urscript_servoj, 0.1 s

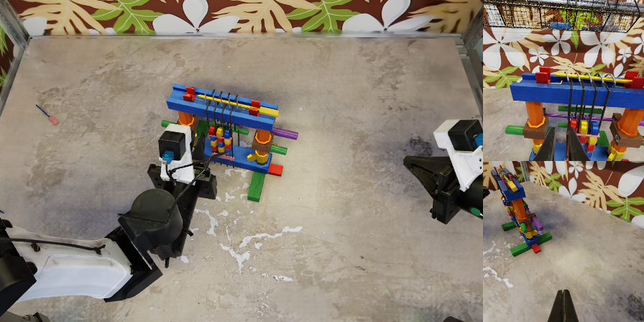R joints -23 54 32 -21 -56 -38, 277 -265 185, 69 60 -41, 66 -75 0, 0. L joints -50 94 24 70 -39 -2, 329 78 174, 98 -20 -3, -20 -98 4, 13. Camera -6 -5 720, 48 1 -88, 1 -100 -1
servoj([-0.3983, 0.9495, 0.5601, -0.3624, -0.9712, -0.6715]) # right
rq_move(255) # right
servoj([-0.8711, 1.6471, 0.4149, 1.2168, -0.6851, -0.0407]) # left
rq_move(220) # left

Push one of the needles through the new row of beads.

servoj([-0.7872, 1.5132, 0.3797, 1.0383, -0.6315, -0.1096]) # left
rq_move(222) # left
